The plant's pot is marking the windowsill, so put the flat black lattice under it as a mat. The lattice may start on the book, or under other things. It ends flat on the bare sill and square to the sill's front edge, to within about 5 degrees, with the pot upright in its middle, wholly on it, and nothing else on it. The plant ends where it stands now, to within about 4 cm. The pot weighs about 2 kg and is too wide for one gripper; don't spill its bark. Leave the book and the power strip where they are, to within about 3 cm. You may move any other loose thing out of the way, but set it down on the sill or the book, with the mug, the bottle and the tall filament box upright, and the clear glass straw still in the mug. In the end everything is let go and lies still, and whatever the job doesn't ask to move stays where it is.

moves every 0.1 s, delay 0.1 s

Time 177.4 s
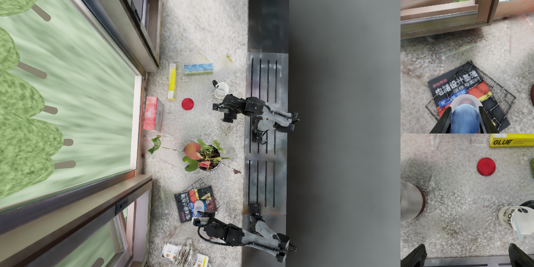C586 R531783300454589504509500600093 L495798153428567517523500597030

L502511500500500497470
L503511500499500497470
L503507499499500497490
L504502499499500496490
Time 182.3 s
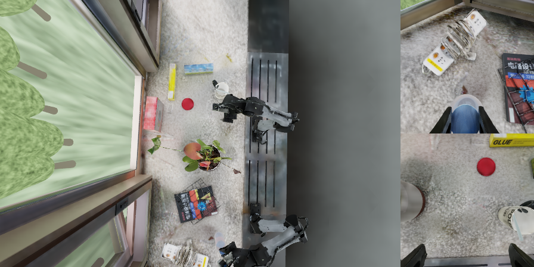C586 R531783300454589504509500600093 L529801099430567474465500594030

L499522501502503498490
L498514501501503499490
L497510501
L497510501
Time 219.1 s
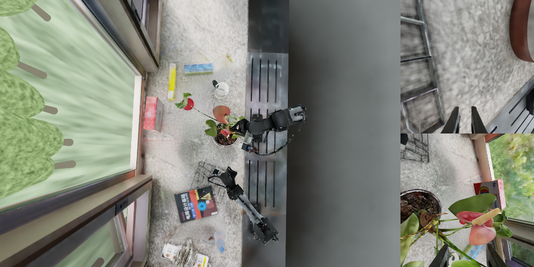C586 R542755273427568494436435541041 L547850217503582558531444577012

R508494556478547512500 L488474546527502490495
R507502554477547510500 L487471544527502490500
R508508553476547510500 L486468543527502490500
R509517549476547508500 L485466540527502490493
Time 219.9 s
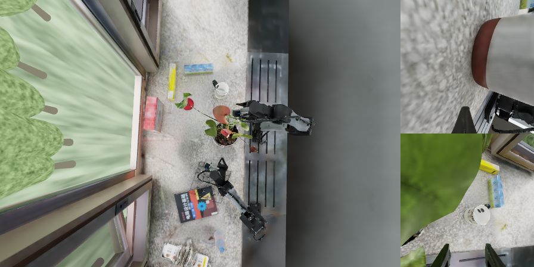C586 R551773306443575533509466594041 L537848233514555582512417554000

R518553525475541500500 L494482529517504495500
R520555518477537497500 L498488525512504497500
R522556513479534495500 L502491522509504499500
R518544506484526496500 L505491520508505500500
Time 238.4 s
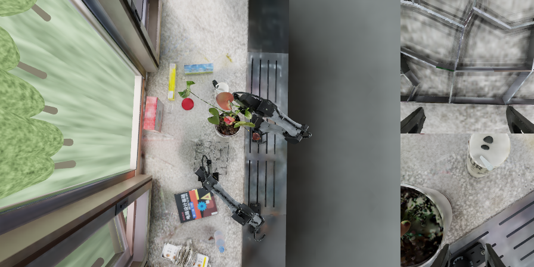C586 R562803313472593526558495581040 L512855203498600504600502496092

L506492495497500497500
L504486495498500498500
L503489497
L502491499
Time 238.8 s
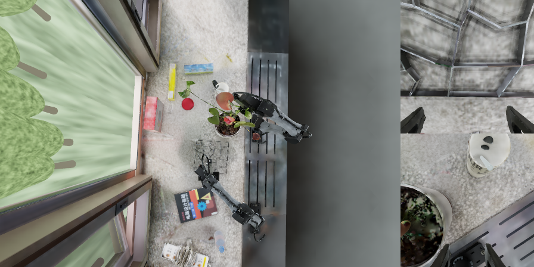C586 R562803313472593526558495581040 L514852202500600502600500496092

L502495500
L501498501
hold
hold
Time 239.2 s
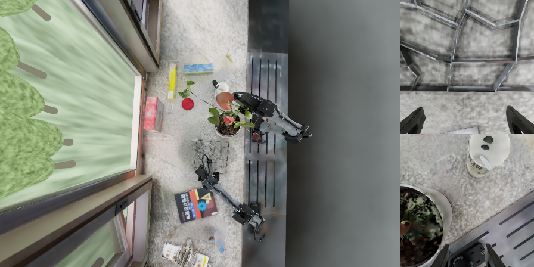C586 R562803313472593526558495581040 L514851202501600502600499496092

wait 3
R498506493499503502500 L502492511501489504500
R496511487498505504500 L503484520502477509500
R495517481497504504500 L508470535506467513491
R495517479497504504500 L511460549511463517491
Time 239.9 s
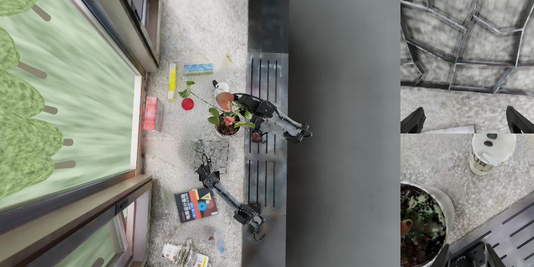C586 R561806309472593524559497581040 L516848205495600501599505511089

R494517479498503504500 L511452557518460518483
R494517479498503504500 L510451557522459518488
R495511488499504504500 L509451557526460516481
R496504497500505504500 L507451558528462515487
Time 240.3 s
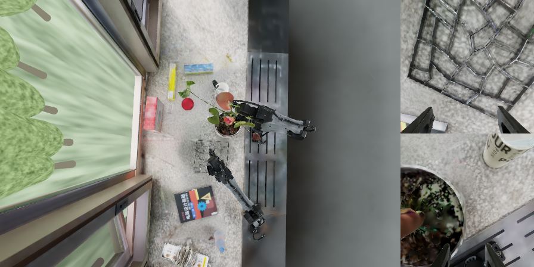C586 R560812301471593520557500582040 L523833223476596514589516544066

R497500502500505503500 L508451560531466515481
R498500503501504502500 L509450562532470515488
R498500502501503502500 L511451563532474515490
R498500502 L512450566533477515500
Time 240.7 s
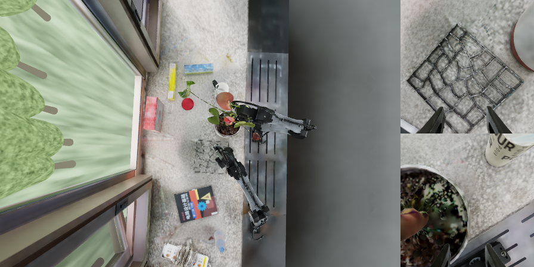C586 R560812301470593521560501580040 L530819242458586530572512568046

R499500502 L514458567532481514500
L515470567529484513500
L505499558520489509500
L495522550511492505500
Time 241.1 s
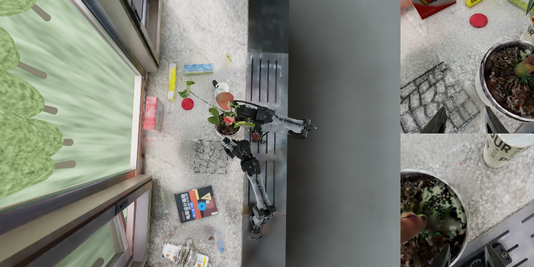C586 R560812302469592522561501579040 L539803262444567548564498577044

L483536536505494503500
L475535526502495502500
L479525516502496502500
L483514512503496502500
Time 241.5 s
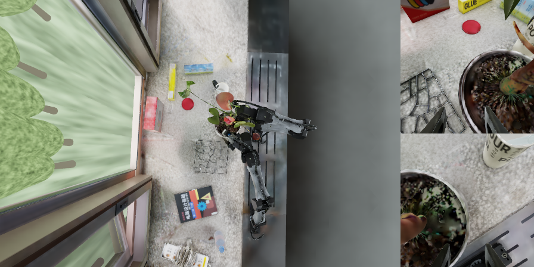C586 R560812302469592522561501579040 L537811269443567547562497579044

L489509510503497502500
L492510510502498502500
L493513509
L493515508
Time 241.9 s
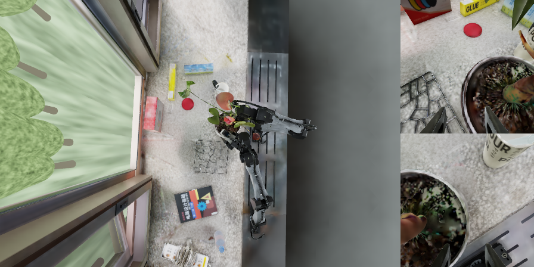C586 R560812302469592523561501579040 L536810270442565548561496579044

L494514507
L495509504
L497502502
L497496501
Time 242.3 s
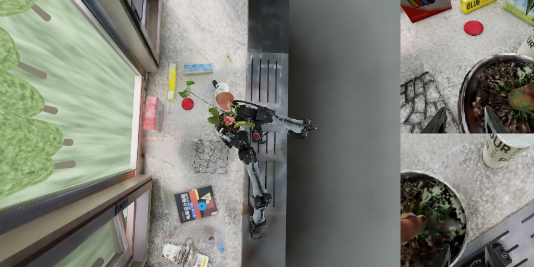C586 R560812302469592523561501579040 L535815272441565547560497580044

L498495500
L499497499
hold
hold
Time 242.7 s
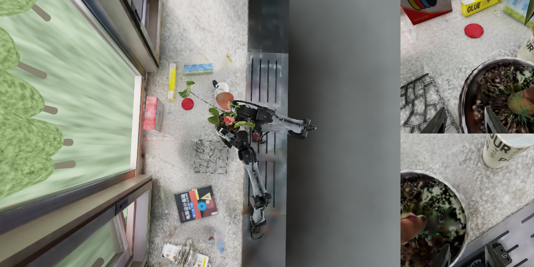C586 R560812302469592523561501579040 L534814272440564548560497580044

hold
R498503503500498500500 L498503499501500500500
R496506506500497501500 L496505499502499500500
R496510505500497502500 L496511499
R495512503500498502500 L498514498
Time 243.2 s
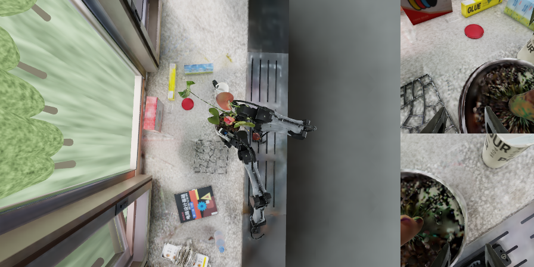C586 R560814303470592523561501579040 L533816272440564548559496581044

R496513500 L500516498
R496514500 L502516498
R497514500500499501500 L502514497500500500500
R498514500 L503517495
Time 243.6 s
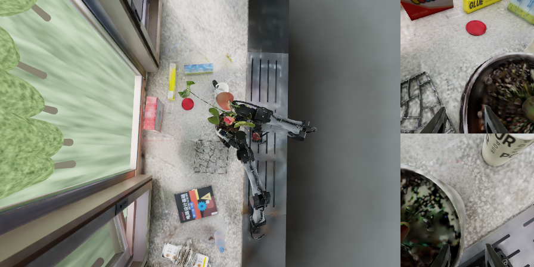C586 R560820303470593523560500580040 L532821272439562548558494581044

R497508500 L504516494496501499468
R497505499 L505516492495501498468
R498504498 L505517490493502498483
R499503499 L508517492494503497500
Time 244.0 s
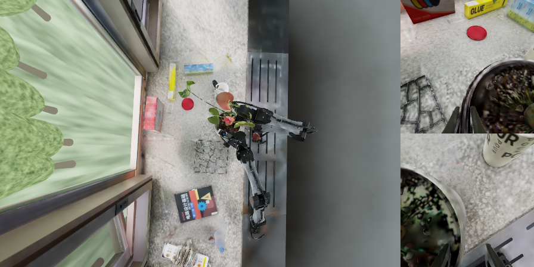C586 R560821303467591524560501580040 L531820273437560549557493582013

R499503499 L508517492494503497500
R499503499 L508517492493503497500
R499503498498499499460 L508520493493503496500
R500503499498499498460 L507522493493502497500
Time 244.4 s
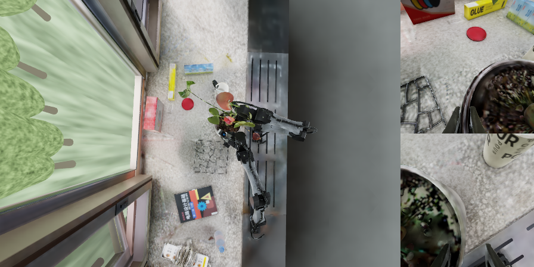C586 R559821303465591522560503580017 L531820273437559550557492582012

R503503500500500497484 L507521493493502497487
R505503502501500496490 L506521493493502497487
R505503501501500496490 L506521494493502497490
R506503502501500496490 L506521494493502497490
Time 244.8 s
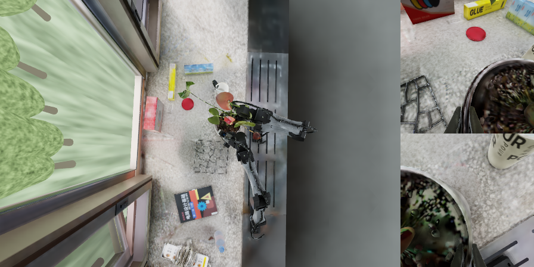C586 R558821303465591521560504580011 L531820273437559550557492582010

R505503501501500496490 L506521494493502497490
R505503502501500496490 L506521494493502497490
R505503501501500496490 L506521494493502497490
R506503502501500496490 L506521494492502497490
R505503502501500496490 L506521494492502497490
R506503502501500496490 L506521494492502497490
R505503501501500496490 L506521494492502497490
R505503501501500496490 L506521494492502497490
R505503501501500496490 L506521494492502497490
R506503502501500496490 L506521494492502497490
R504500501500500498490 L503506496496501499490
R502497500 L501495498498500500490
R500496499500499499490 L499486499500500500490
R500490499 L500479500
R501485500 L500472500
R501479500 L500468500
R500473501 L499462501
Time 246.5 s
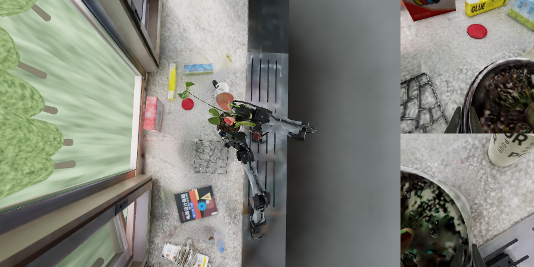C586 R559821302468593519560504580011 L532820272438563548556493582010

R499468502502499503490 L498460502503501503490
R498465503504499505491 L496458504505501504490
R496466504505499507491 L494459505506500506490
R493468505506498509491 L492459506507500507490
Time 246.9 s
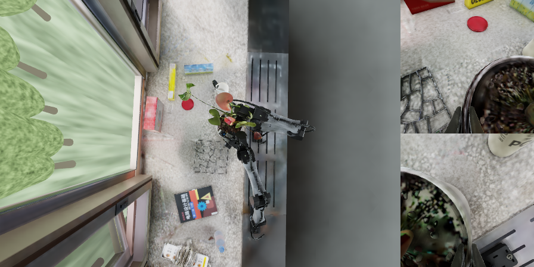C586 R561820301475595516561503579010 L534820270442567546557494582010

R490469507506498510491 L489460507508499508490
R488469507507498511491 L488460507508499509491
R488469507507498511491 L488460507508499509491
R488469506507498511491 L488460507508499509491
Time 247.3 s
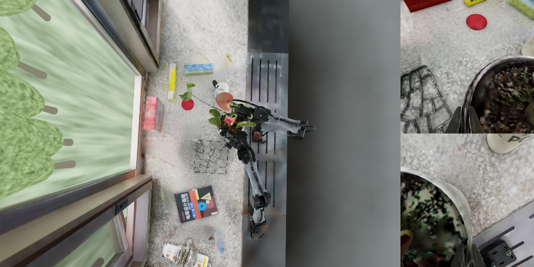C586 R562819301475596516562503579010 L535820270443568546557494582010

R488470507507498511491 L487461508508499509491
R487473507506498511491 L487464507508499509491
R487479505505498510491 L488470505507499507491
R490487504504498507491 L491478504506498505491
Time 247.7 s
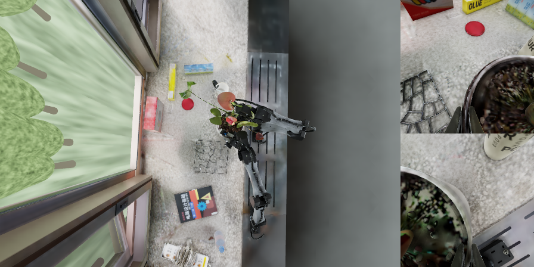C586 R561814302471594520562503578010 L534814272440564548559494581010

R492492502502497505491 L493484502505498503491
R493495501501497504491 L494488500505498502491
R494497500501497503491 L495489500504498501491
R495498500501498502491 L496491500504499500491
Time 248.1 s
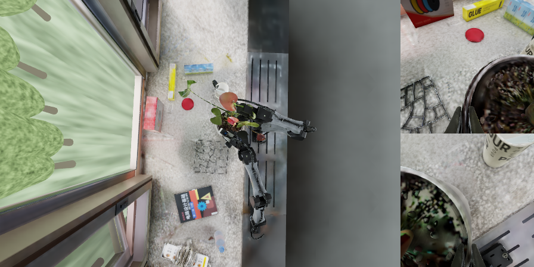C586 R559812303468592521561503579010 L532812272438562548558495581010

R497499499 L497492500504499500491
R498499499 L498493500503500499491
L499494500503500499491
L499494500
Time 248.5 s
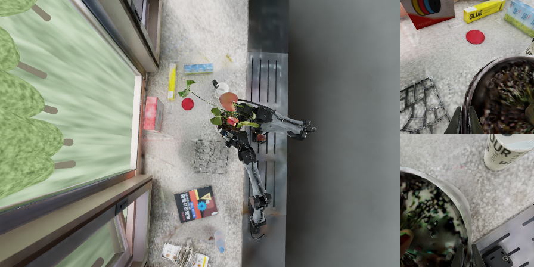C586 R559812303467592522561503579010 L532812272437561548558495581010

L500494500
L500495500
R501501499 L501495501
R502501499 L501495500
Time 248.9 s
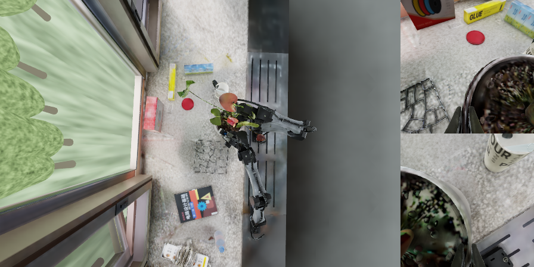C586 R558812303466591522560503580010 L532812272437561549558494581010

R502502498 L501495500
R502502498 L501495500
R502502499 L501495500
R502502499 L502495501
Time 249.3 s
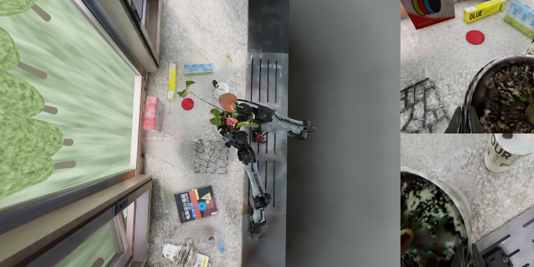C586 R558812303466591522560503580011 L531812272438561549558494581010

R501501498 L500494499
R500501497 L500494497502499500491
R498501495 L498493495
R497502493 L497493493503498501491
R495502492 L496493491503498501491
R493502491500502499490 L494493489503497501491
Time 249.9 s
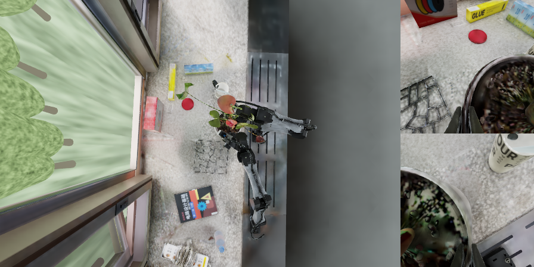C586 R557811300464591521558504582011 L531812269437562548556493582010

R490502488500501499490 L492493485503496502491
R488502486 L491492482503495502491
R484503481500500499490 L488493477503494502491
R481503478500500499490 L486492473503494503491
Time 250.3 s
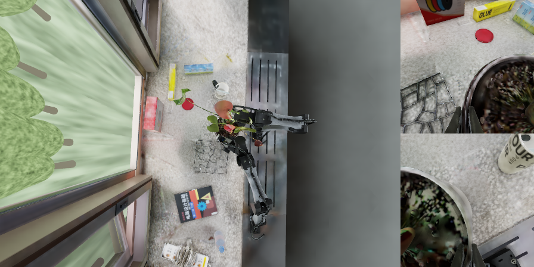C586 R553811294464591519554504584011 L528812262436562545553493585010

R477503474500499500490 L485492469503493503491
R476503472500498500490 L484492466503492503491
R475503471501498500490 L484491465502492503491
R475503470501498499490 L485492465503492503491
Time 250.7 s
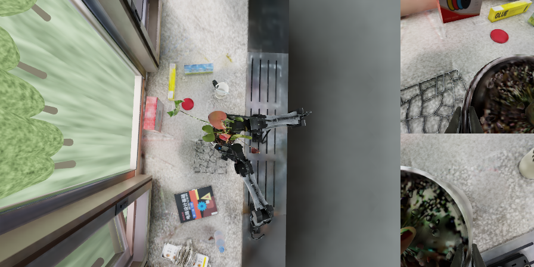C586 R545811282461591514546506589011 L523812249433563540546493589010

R483504481 L490492478503494503491
R483504482503500499490 L490494478503494503491
R484505481503499498490 L490494478503495503491
R488506486503501498490 L493495483503496503491
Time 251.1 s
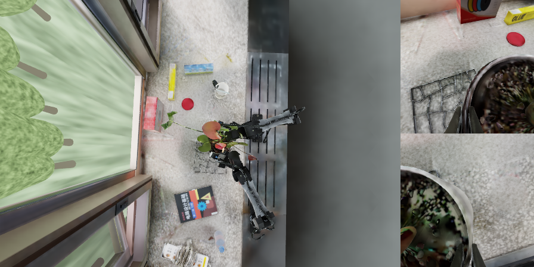C586 R538810273460591511539506592011 L519811237430562535539493592010

R485507482502500498490 L491495479502495503491
R484507481503499497490 L490495478502495503491
R483506478504498497490 L489495474502495503491
R483507477503499497490 L489495474501495503491
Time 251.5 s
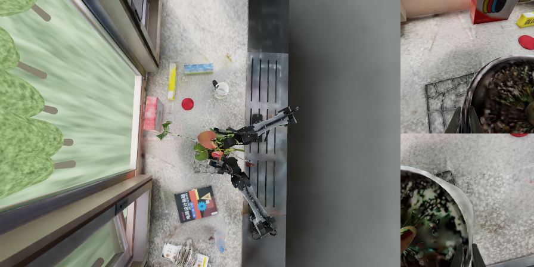C586 R532810263459591508532507594011 L515811226428562530532492594010

R490508488503501497490 L493495487501497503491
R493508494504502497490 L495496492501498503491
R495508497504502497490 L496496495502498503491
R496509498504502496490 L497497496502499502491
